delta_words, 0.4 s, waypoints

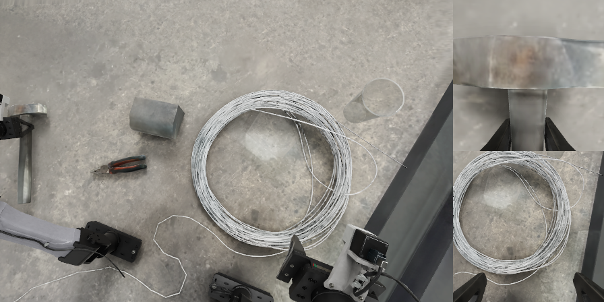R 152 400 -131, 18 87 45, 93 0 -37, 92. L -751 685 181, -3 95 30, 100 1 9, 35. Camera 727, -4 99 13, 100 4 0

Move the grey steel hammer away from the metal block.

R right 0 L right 4 down 26 near 5 tipnear 1 tipright 1 close 35
